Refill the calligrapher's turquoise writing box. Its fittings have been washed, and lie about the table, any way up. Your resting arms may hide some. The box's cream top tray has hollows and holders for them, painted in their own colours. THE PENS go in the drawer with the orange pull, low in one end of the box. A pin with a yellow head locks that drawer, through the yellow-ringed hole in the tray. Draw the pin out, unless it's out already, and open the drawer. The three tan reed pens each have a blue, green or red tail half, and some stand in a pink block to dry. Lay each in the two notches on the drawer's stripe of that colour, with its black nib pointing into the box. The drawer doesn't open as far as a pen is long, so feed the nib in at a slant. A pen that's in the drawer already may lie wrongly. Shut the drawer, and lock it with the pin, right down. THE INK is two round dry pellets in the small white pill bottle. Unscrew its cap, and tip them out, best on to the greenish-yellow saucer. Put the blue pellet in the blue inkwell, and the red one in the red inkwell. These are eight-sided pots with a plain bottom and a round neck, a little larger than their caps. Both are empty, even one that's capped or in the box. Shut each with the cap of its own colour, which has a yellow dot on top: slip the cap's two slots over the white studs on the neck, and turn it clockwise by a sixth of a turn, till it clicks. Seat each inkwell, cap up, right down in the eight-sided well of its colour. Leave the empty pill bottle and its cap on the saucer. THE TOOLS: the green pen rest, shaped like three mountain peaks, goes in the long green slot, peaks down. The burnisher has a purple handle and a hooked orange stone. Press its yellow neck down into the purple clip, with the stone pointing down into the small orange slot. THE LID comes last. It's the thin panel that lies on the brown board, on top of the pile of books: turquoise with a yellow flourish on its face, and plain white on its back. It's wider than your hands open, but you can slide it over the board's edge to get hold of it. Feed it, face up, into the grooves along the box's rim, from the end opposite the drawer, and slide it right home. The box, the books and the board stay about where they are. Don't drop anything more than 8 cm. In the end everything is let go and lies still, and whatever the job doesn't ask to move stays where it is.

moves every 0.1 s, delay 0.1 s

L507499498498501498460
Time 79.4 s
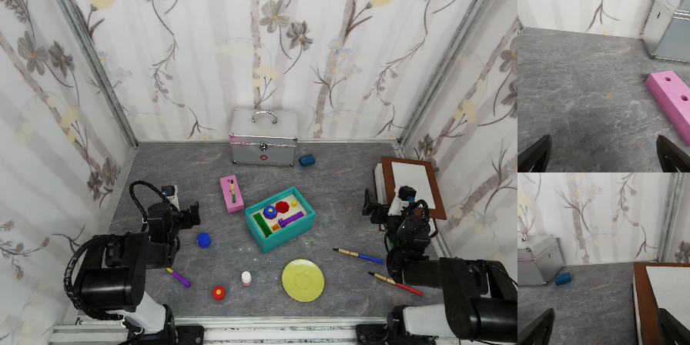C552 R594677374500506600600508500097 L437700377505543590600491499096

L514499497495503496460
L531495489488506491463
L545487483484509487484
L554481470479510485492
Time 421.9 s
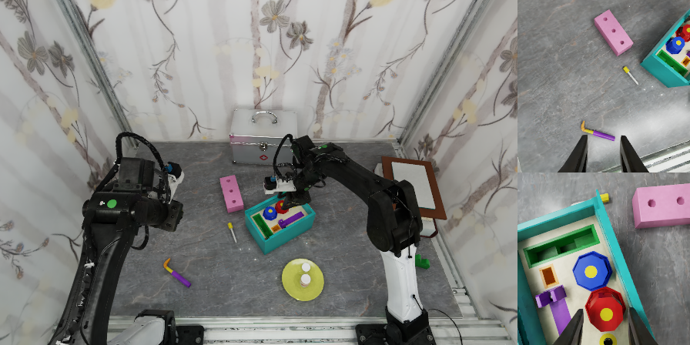C552 R519696374452587492482499598043 L448656342517586548594500467030

R502500501
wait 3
R503505501
R505510502500500501500
R504515501
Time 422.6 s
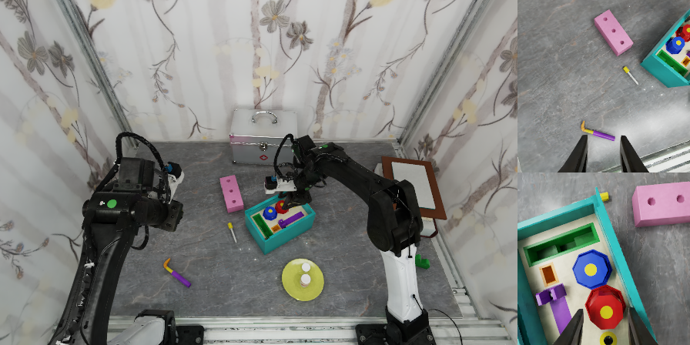C552 R520696374452587492483500598043 L448656342517586548594500467030

R503519499
R500515499
R498510499
R498506500
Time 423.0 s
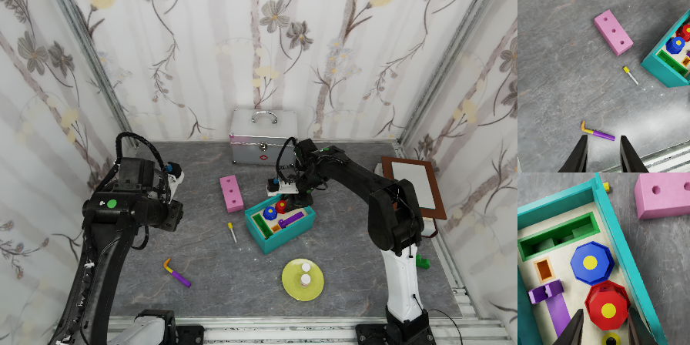C552 R521699374452587492483500599043 L448656342517586548594500467030

R498506499
R499506498
R499506498
R499505498
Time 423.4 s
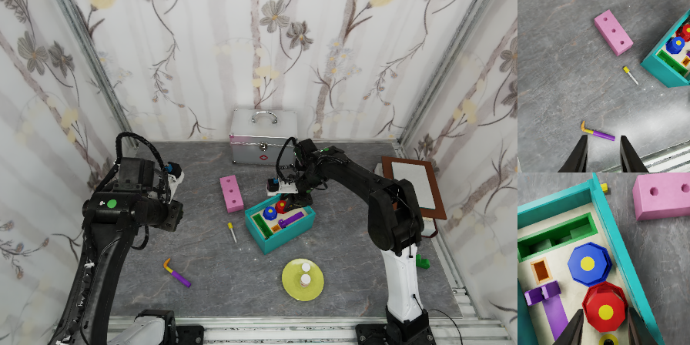C552 R521700374451587492483500599043 L448656342517586548594500467030

R499503499
hold
hold
hold
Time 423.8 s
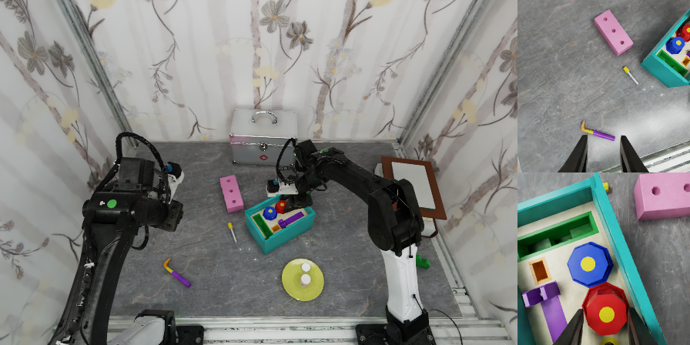C552 R521700374451587492483499598043 L448656342517586548594500467030

hold
hold
hold
R500500499499500499460
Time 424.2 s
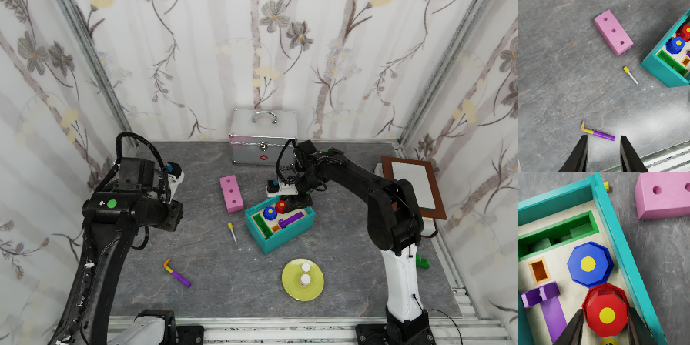C552 R521701374451587492483500598043 L448656342517586548594500467030

R500500499499500499460
R500500500500500499466
R501500500500501499466
R501500500500501499466
R501500501501511499490
R501501502502521499490
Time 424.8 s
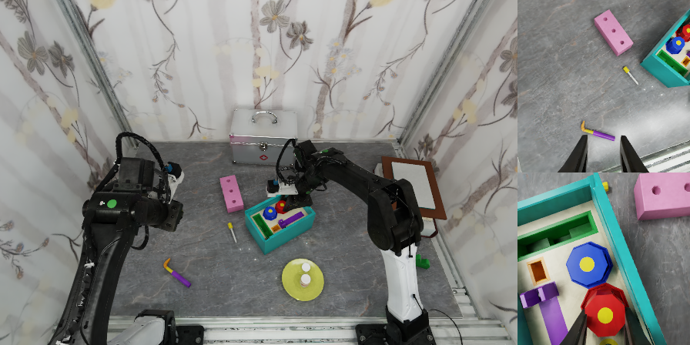C552 R521701375451587492484500599035 L448656342517586548594500467030

R502501501502530499490
R501500502501535498490
R501500502500535498490
R501500501499535498490
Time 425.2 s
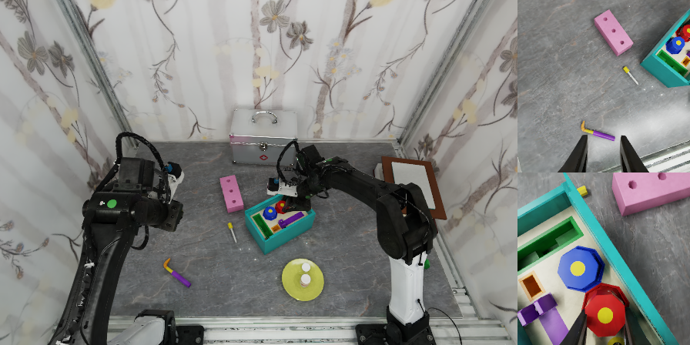C552 R521701374450586509515499599035 L448656342517586548594500467030

R501500500499530499490
R501500499498526499490
R501500499499518499490
R502501498499512498490
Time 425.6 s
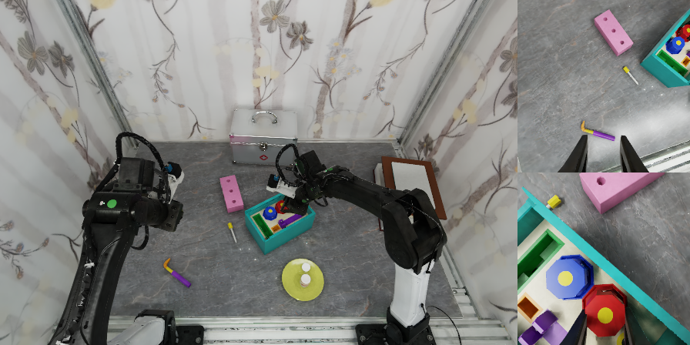C552 R520701374453586517536501593035 L448656342517586548594500467030

R501501498500508498490
R501501498500505498490
R502501498500504498490
R502501498501504498490
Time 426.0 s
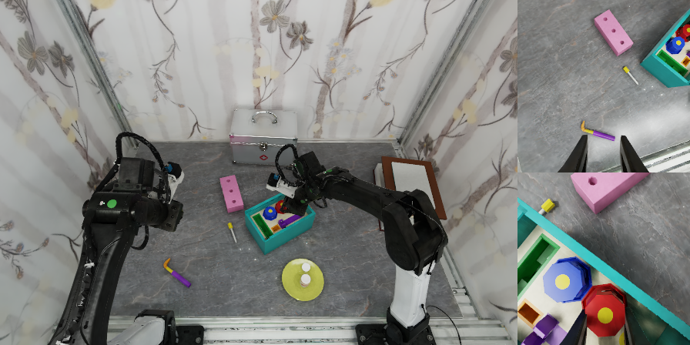C552 R520701374453587518539501592035 L448656342517586548594500467030

R502501498501503498490
R502501499
R501501499
R501501499
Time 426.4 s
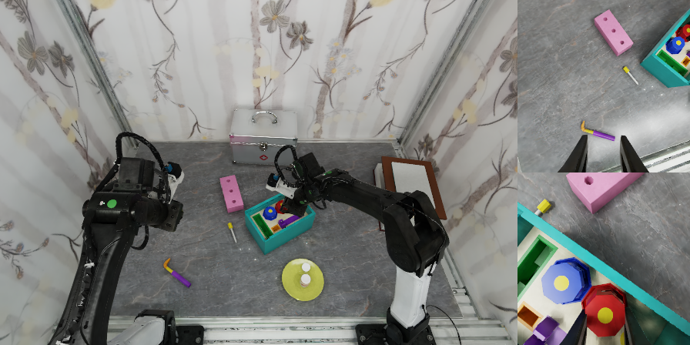C552 R520701374455587521541500591035 L448656342517586548594500467030

R501501499
R501501499
R501500499
R501501499499500500514
R501500499499500500514
R501500499499500500513
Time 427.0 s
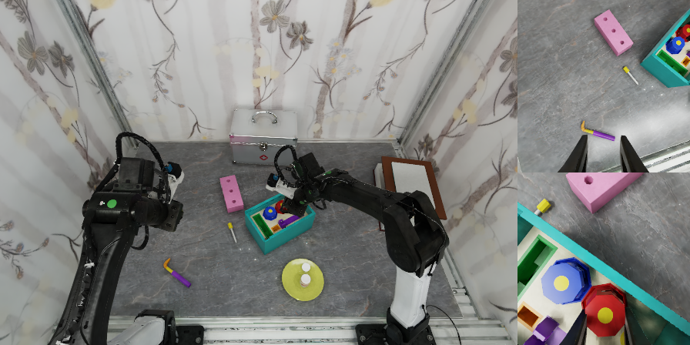C552 R521702373456588520542500591047 L448656342517586548594500467030

R499497502
R499497502
R499497502
R501494501 L503507504498497501500
R503490500 L506515509496493501500
R509479497 L517535517493484503500
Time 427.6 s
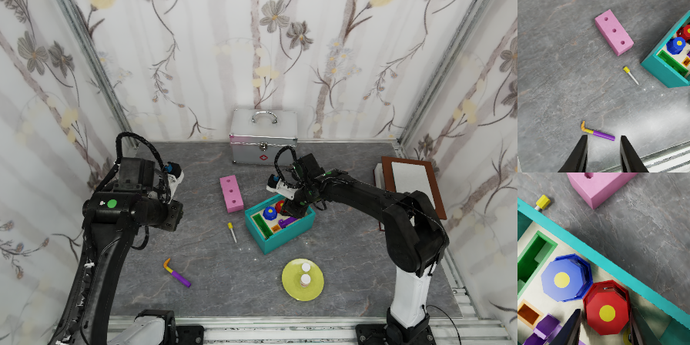C552 R521702373456588520542501591047 L448657342516586548595500468030

R513468495 L525553524490476505500
R513456495505499504500 L534564525494468508500
R510446500509499507500 L535565525501461510500
R504450503511498508500 L538559518513459510500
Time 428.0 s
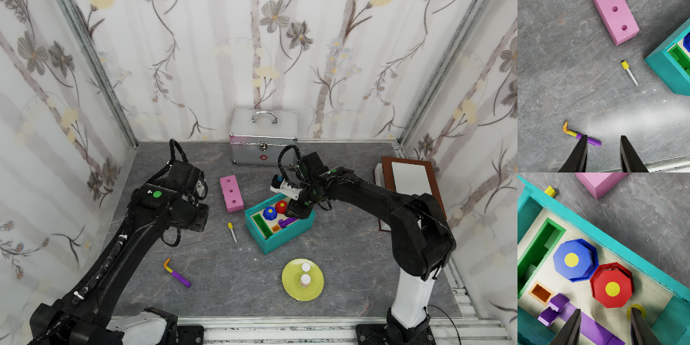C552 R526693371457588520543500590047 L464680346499593536599506487030

R500461503510498508500 L538552513522459509500
R497476503507497506500 L537544506531461505500
R497486503505498505500 L536539501537464501500
R497487504504498504500 L526532503538471497500
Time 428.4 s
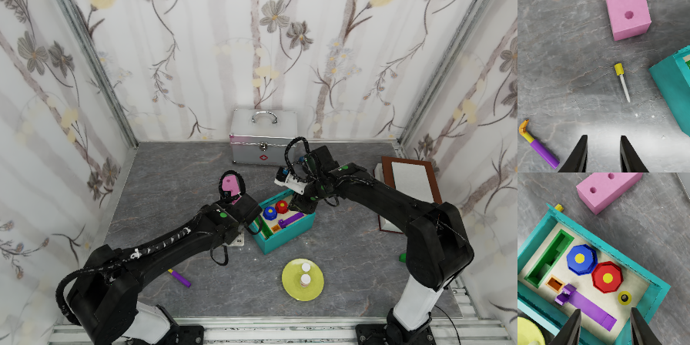C552 R526689370455586523542498591047 L479698344479583551598515515030

R497487504505498504500 L518527507537476494500
R497486505505498504500 L503521520529482493500
R497486505505498504500 L495518528522487495500
R497486505505498504500 L492512527515492497500
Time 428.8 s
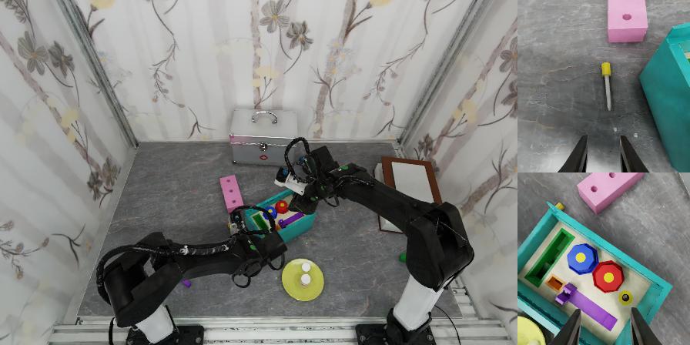C552 R526688370454586523542498591047 L482707345475572565595505531030

R497487505504499504500 L491508523510495499500
R497491504503499503500 L493503515507498501500
R498496503 L493501508505499503500
R499499502 L493501504503499505500
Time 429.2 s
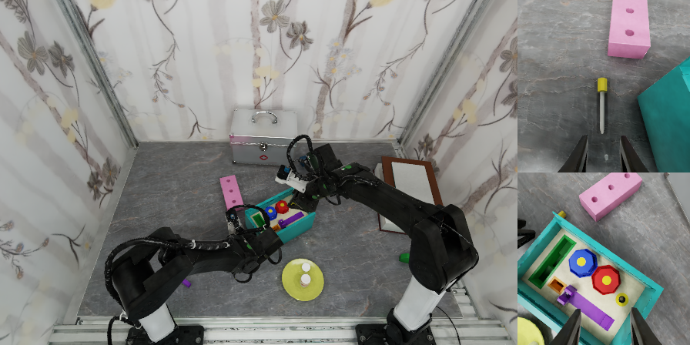C552 R525685371451584525540497591047 L482708351477569569594497535030

L491502501502499506500
L490502501501499507500
L490502501501499507500
L491502500501499506500
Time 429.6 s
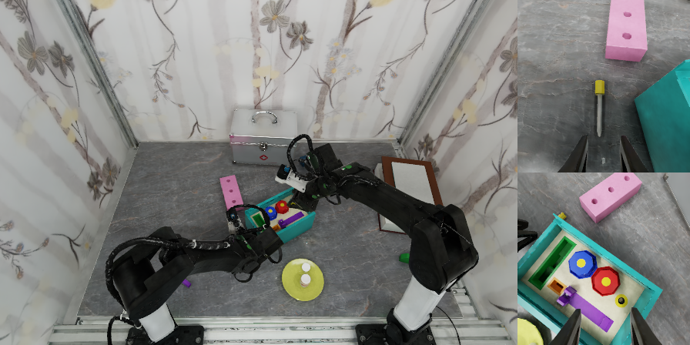C552 R525685371451583525540496591047 L482709351476567570594498535030

L493501499500499504500
L494501499
L496501499
L498501499
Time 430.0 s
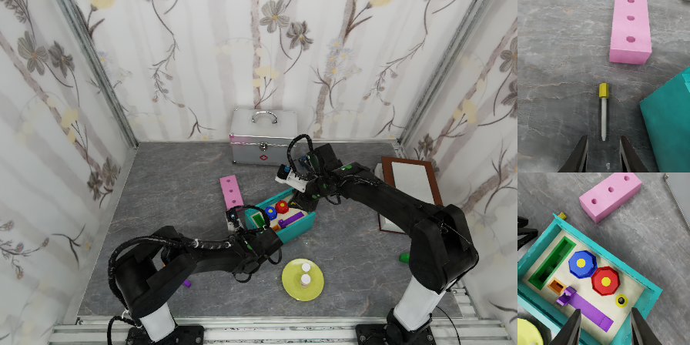C552 R525685371451583525540496591047 L481709352473566570593500536030

hold
hold
hold
hold
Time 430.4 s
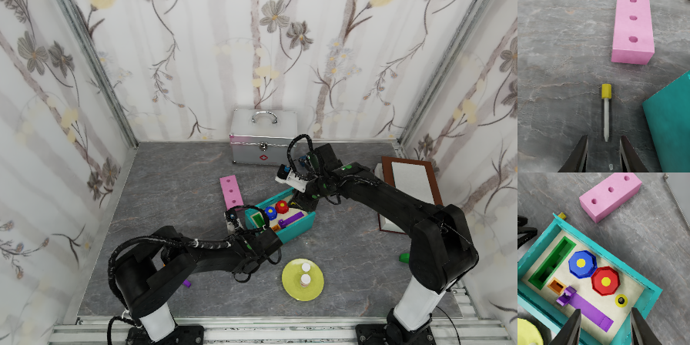C552 R525685371451583525540496591047 L480709351473566570593501536030

L500508508501500499500
L498516517
L496519521
L498517521
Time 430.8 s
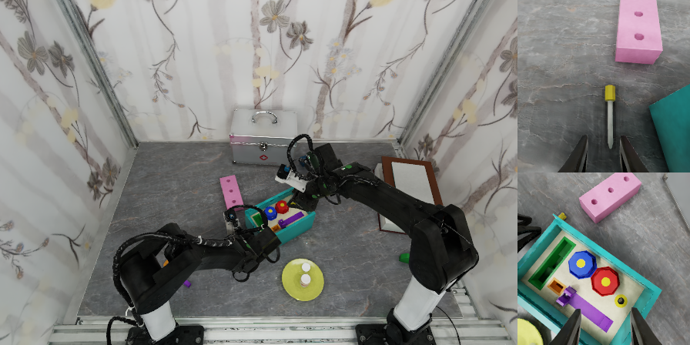C552 R525685371451583525540496591047 L477714355469566568593505538030

L505510517502502497500
L509507513502503496500
L510504508502502496500
L509501506501502496500
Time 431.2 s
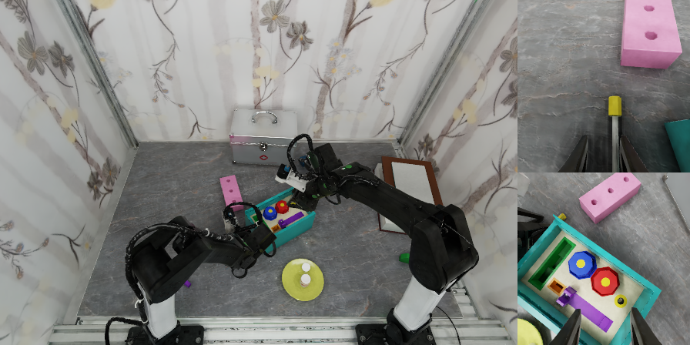C552 R525685371451583525540496591047 L476716358469565569593505537030

L507500504501501496500
L506500503500501496500
L506500503500501496500
L506500502500501496500
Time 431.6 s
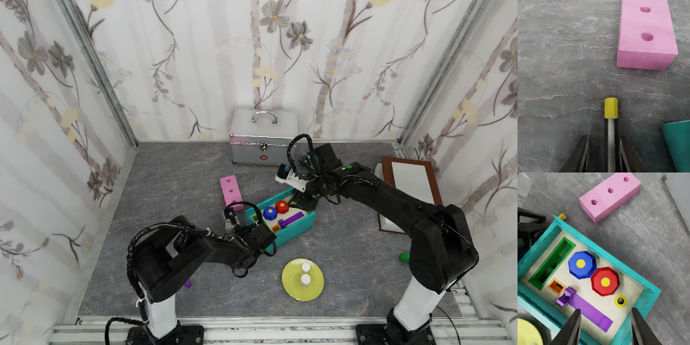C552 R525685371451583525540496591047 L477716358470565570593504537030

L506500502500501497500
L505500501
L503500501
L502500501
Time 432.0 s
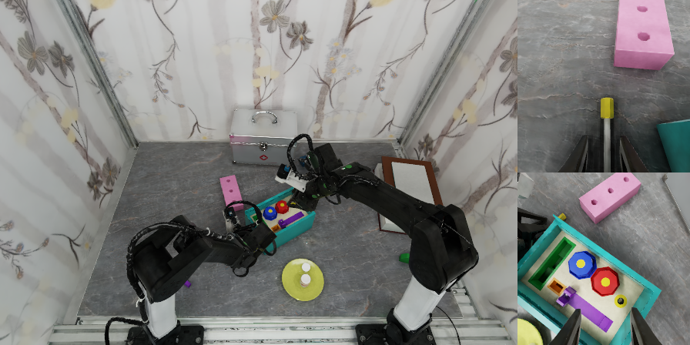C552 R525685371451583525540496591047 L478717358472566570593502536030

hold
hold
hold
L500499500500500500470
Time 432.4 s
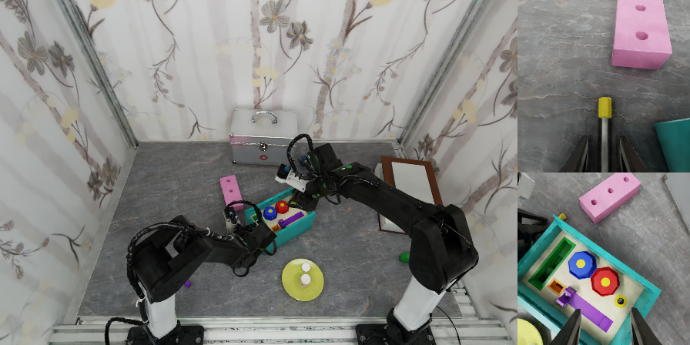C552 R525685371451583525540496591047 L478717358472566570593501536030

L500499500500500500470
L500499500500500500487
hold
hold
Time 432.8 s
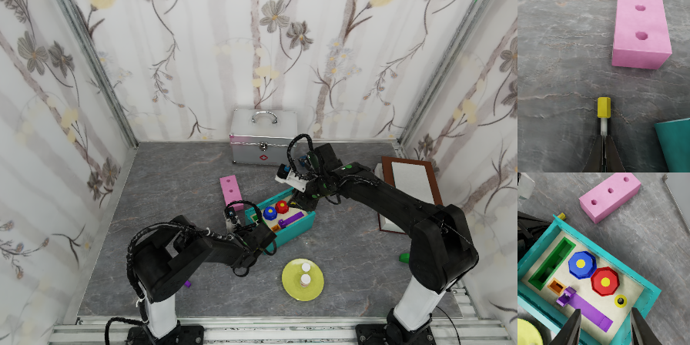C552 R525685371451583525540496591047 L478717358472566570593501536005

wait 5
R499497499497503501493 L500496500
R499494498494505503493 L500493500
R498485494485511507495 L501483500
R497478490476516511500 L501473501
R496469483465523515500 L502459502
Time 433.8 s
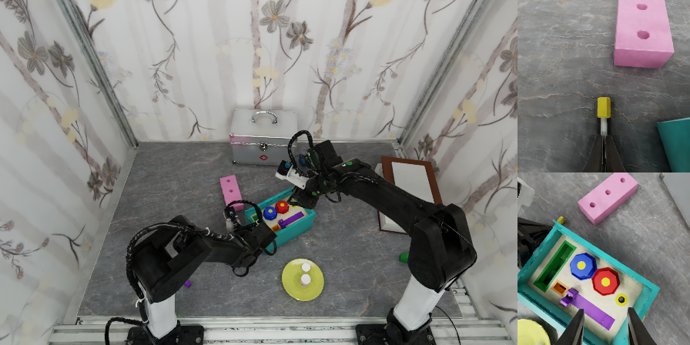C552 R525681372449583522548506588041 L478715358471567569593503536005

R496463475456527517500 L502451502
R497460467449530517500 L500450500501501499496
R498458462444531516500 L498452497
R500461461446528513500 L502457496500509500496
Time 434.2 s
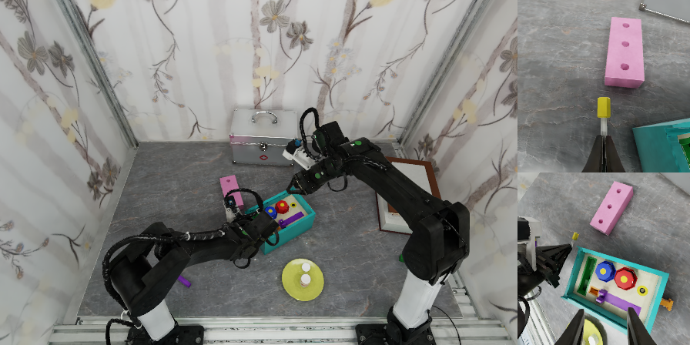C552 R524666370439579508565544562041 L480699360474565571594499535005

R501465461448526511500 L508460497501516499496
R501475466458519508500 L518460497507529499496
R500483471466514506500 L526460498512538499496
R499492479477508503500 L533457497521545501496
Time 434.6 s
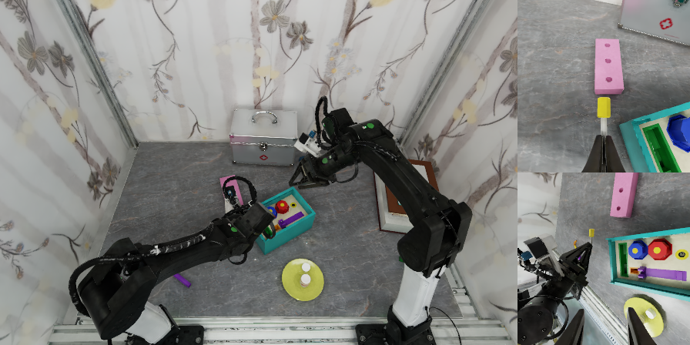C552 R525656363432573493570567525041 L482687358491563577599497515005

R498497485485505502500 L541449498529549501496
R498499490491502502500 L553446497535548499496
R498499493494501502500 L562444496538547497496
R498500494496500502500 L567452493536542494496
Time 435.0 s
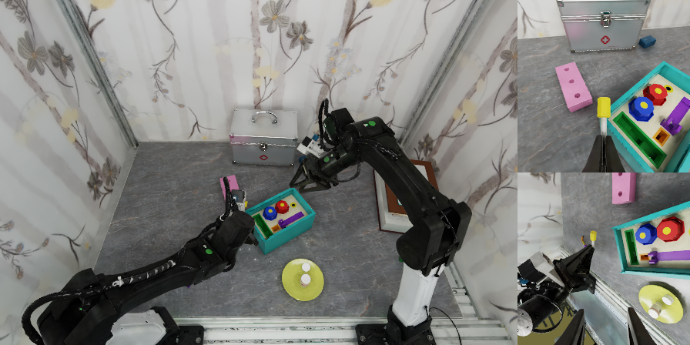C552 R525655361431572489570570515041 L492679356526544586595501470005

R498500494497500501500 L567458490533538491496
R499500495 L557466488526530491496
R499501496 L544470487521523491496
R500501496 L528471490515514491496
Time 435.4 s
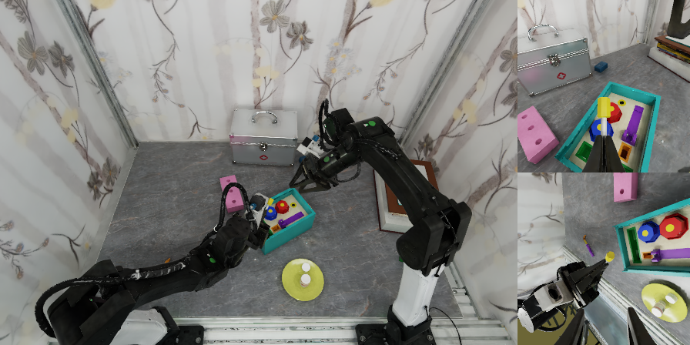C552 R524655360430571488569571514041 L507674355553526581582508444005

R500501497 L517475492511509491496
L511482494507506493496
L508488494505505495496
L507491494504504496496
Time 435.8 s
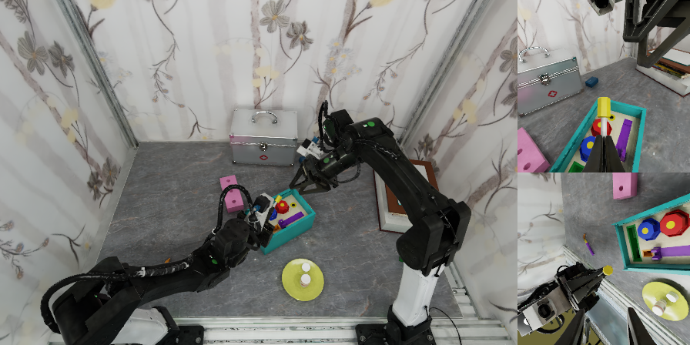C552 R525655360431571487570571513041 L510670355557518580580509441005

L506493495503503496496
L505493496503503496496
L504495497502502497496
L502496499
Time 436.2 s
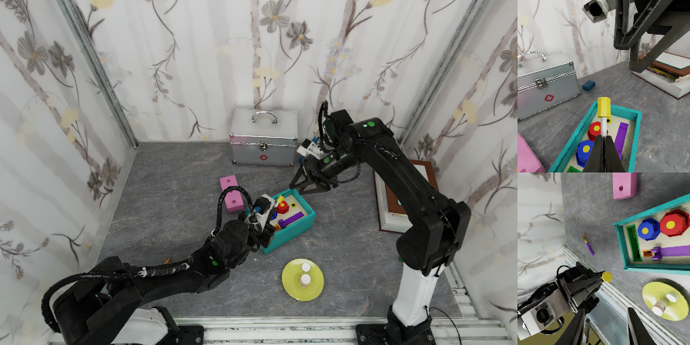C552 R525655360431571487570571513041 L511669353560515579579508439005

L501498499
hold
hold
hold
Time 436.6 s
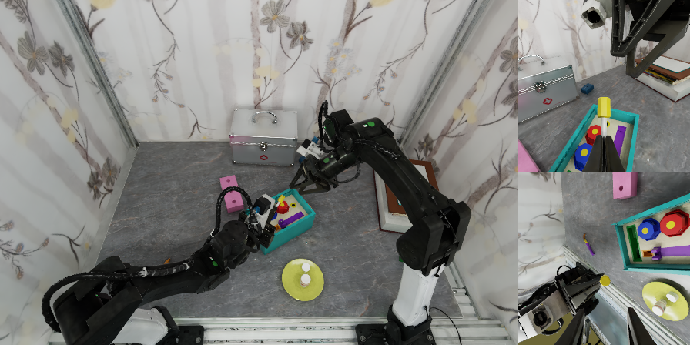C552 R525655360431571487570571513041 L512668353561513578578508438005

hold
R488511501
R475524502501499500500
R472527501
R474523502501499500500
R483513507503501500500
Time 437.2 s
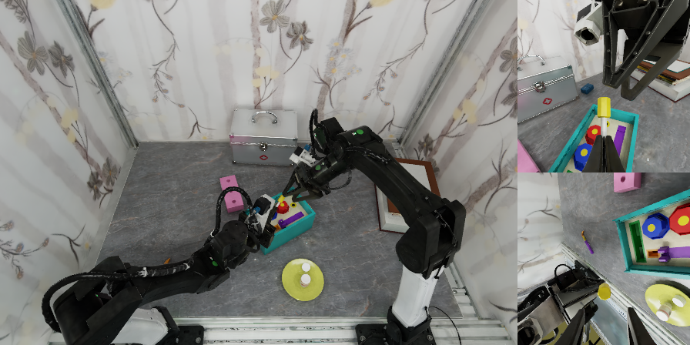C552 R518662357431570483569571513041 L512668353561513578578508438005

R490508510503502500500
R493506510503502499500
R495506508502502499500
R496506506
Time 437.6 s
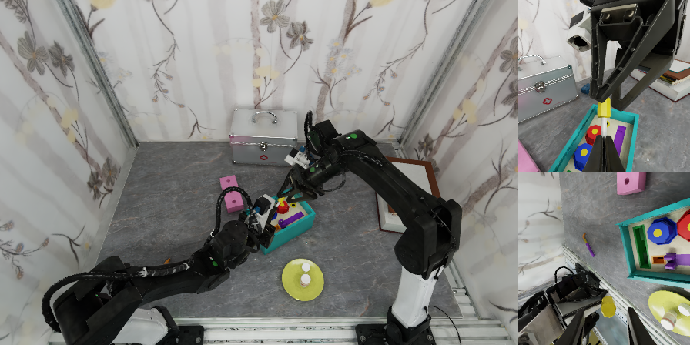C552 R516662358430570485569572513041 L512668353561513578578508438005

R497506505
R497505504
R497505505
R498504504
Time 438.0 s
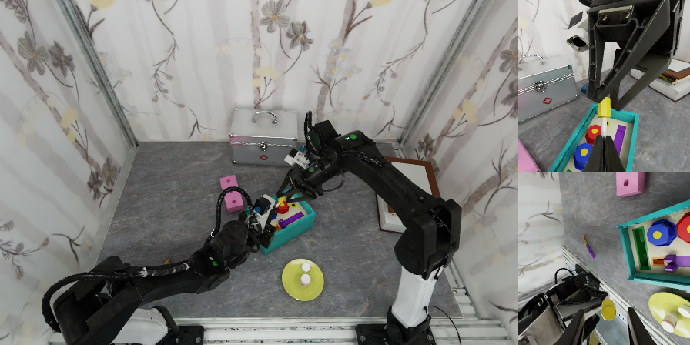C552 R516663359430570486569571513041 L511668353560514578578508438005

R499504503
R500504503
R500503502
R499503501
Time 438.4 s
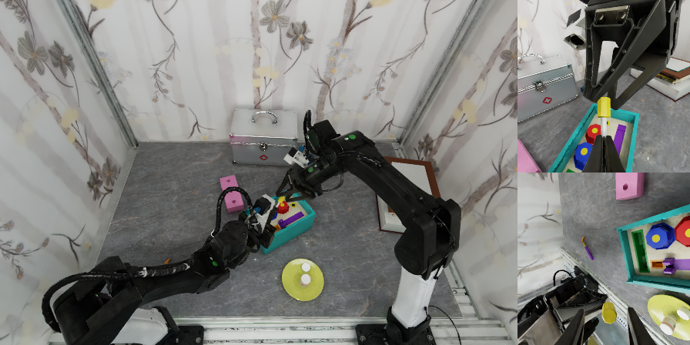C552 R516663359431571487569571513041 L511668353560514578578508438005

R499503500
R499503501
R500503501
R500503500
R500501500
hold
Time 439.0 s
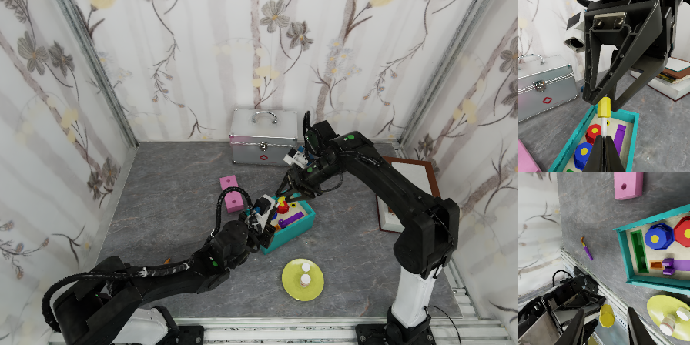C552 R516664359431571487570570513041 L511668353560514578578508438005

hold
R500499500500500500460
R500499500500500500460
R500499500500499500481
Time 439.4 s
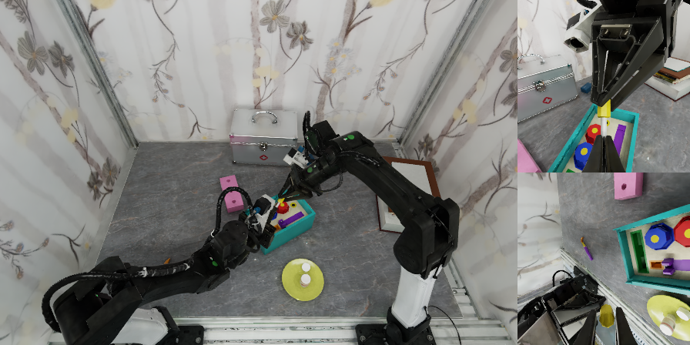C552 R516664360431571487570570513013 L511668353560514579578508438005

R500499499500499500487
R500499499500499500487
R500498499500499500487
hold
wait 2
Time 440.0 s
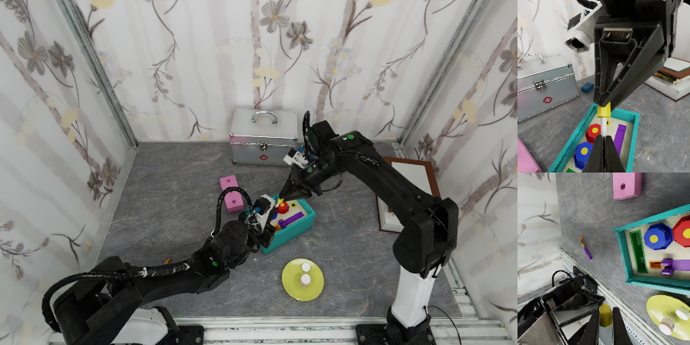C552 R516664360431571486570570513013 L511668353560514579578508439005

hold
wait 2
L500499500500500500517
L500499500500500500517
L500500501500500500514
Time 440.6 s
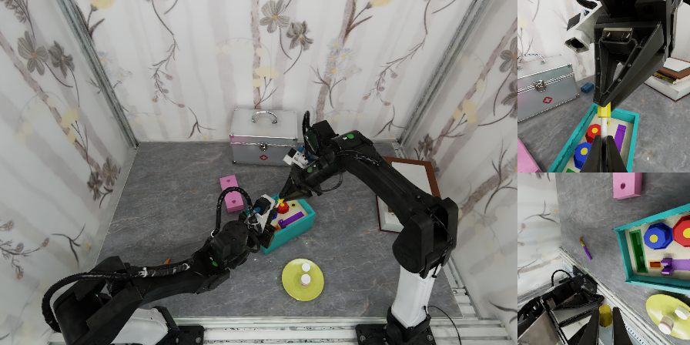C552 R516664359432572486570570514013 L511668353560514579578508438020

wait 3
L498499498
L496499496
L491498489
L487496483
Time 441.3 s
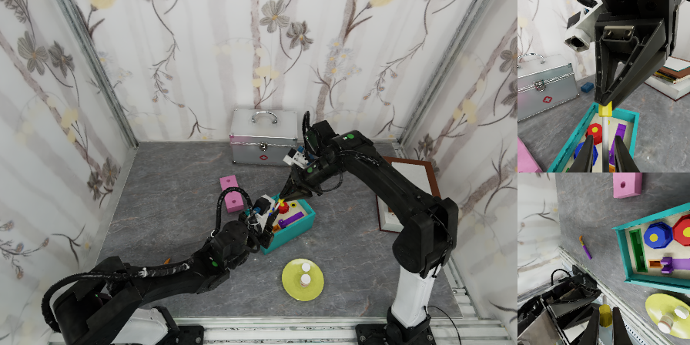C552 R516664359432572486570570514013 L511669352560515578578508438021

R500499504502502497490 L484494479
R501498506505503494490 L483494479
R506496515512507483490 L485498485
R512496521517510473490 L488501490
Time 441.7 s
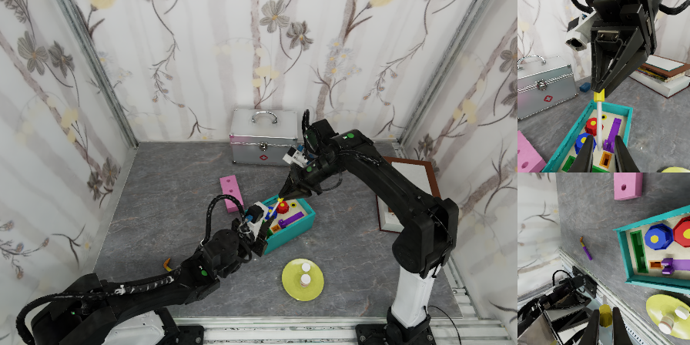C552 R515662360434574489573567515013 L507666345562512577577508436021

R522501531524516463490 L492504496
R532511537528522457490 L495505498
R541530540529527455490 L496503499
R545538543532529457490 L497501499
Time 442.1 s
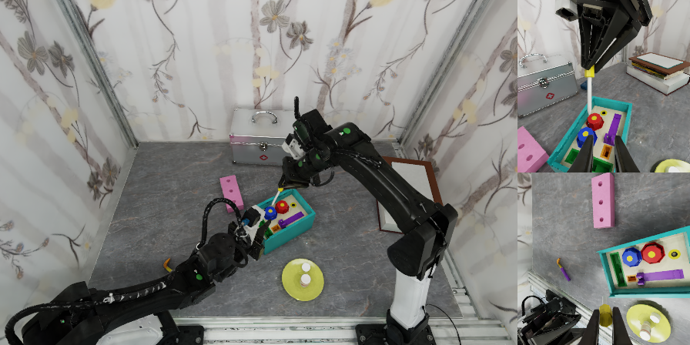C552 R518663368466591521593531518013 L506667344562514577577508437021

R542542540531526465490 L497500500
R537535535530522473490 L497500500
R526520530526516485490 L497499500
R517512526522512493490 L498499500
